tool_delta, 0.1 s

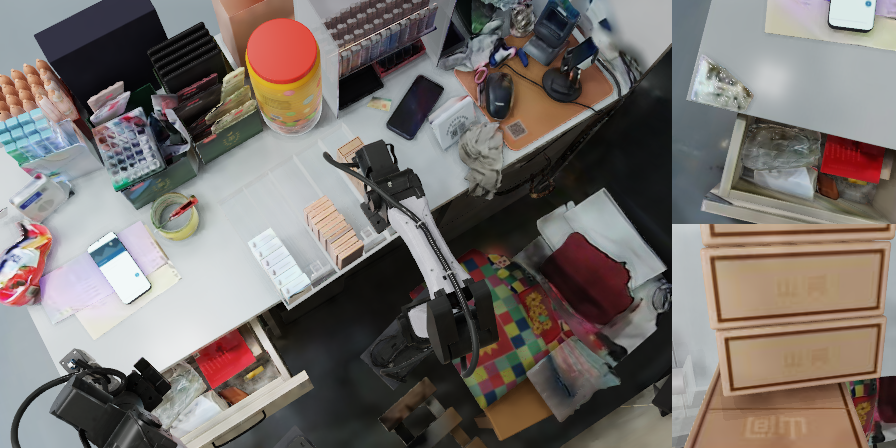R 116 1329 407, 9 98 20, 83 -19 53, 54. L -334 1144 48, -32 88 34, 71 -1 71, 92. Camera 1442, 1 96 27, 100 -1 0

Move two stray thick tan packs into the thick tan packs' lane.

R482499511511497497459 L500500500500500500500
